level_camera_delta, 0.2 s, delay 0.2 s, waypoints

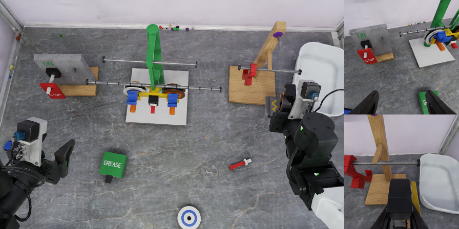R 296 640 264, 12 41 91, 99 -2 -12, 22. L -265 599 149, 24 52 82, 96 1 -28, 66. Camera 817, 0 94 33, 100 0 0

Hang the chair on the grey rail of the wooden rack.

R495475520513496500489 L500501498498500500501
